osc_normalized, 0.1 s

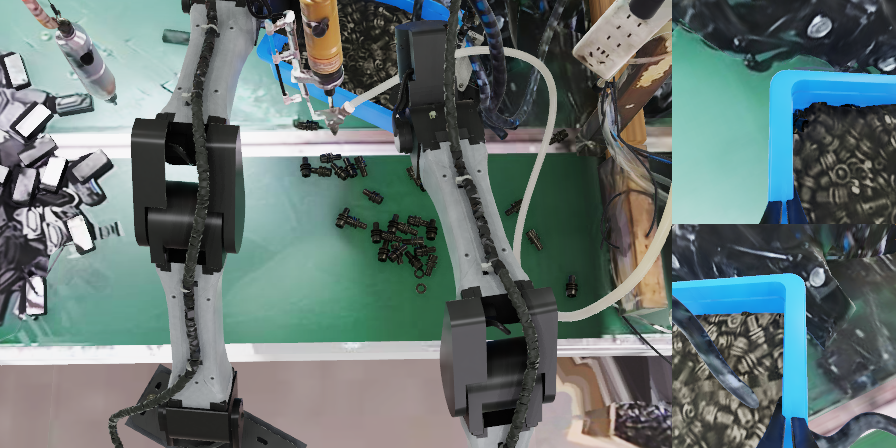R 519 135 85, 64 10 -76, 3 -99 -10, 4. L 528 355 86, 57 -7 -82, 5 -99 12, 3. Camera 31 32 1070, 25 13 -96, 47 -88 0

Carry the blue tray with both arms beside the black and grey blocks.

[-0.059, 0.016, 0.054, 0.001, -0.004, 0.020, 1.00, -0.080, 0.017, 0.067, 0.003, -0.020, 0.020, 1.00]
